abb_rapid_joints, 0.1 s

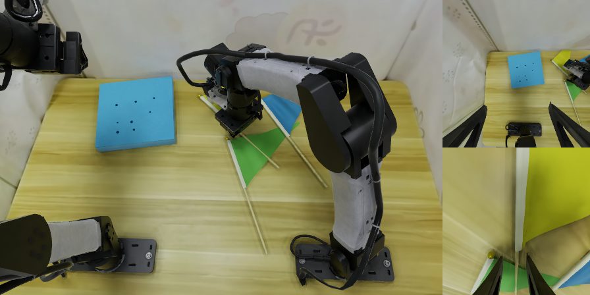R joints 36 119 84 -55 1 -10, 312 -24 18, 1 1 -100, 72 -70 0, 31. L joints 12 76 99 -85 6 11, 270 292 313, 48 1 -88, 0 -100 -1, 92. Camera -78 -5 715, 44 3 -90, 3 -100 -1
T_ROB_R: MoveAbsJ [35.9,119.4,84.4,-55.1,0.6,-9.7], vmax, fine, tool0;
T_ROB_R: g_MoveTo 31.3;
T_ROB_L: MoveAbsJ [11.7,76.2,99.3,-85.3,5.6,10.6], vmax, fine, tool0;
T_ROB_L: g_MoveTo 91.8;

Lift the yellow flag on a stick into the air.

T_ROB_R: MoveAbsJ [35.8,119.3,82.4,-54.3,1.1,-9.2], vmax, fine, tool0;
T_ROB_R: g_MoveTo 30.9;
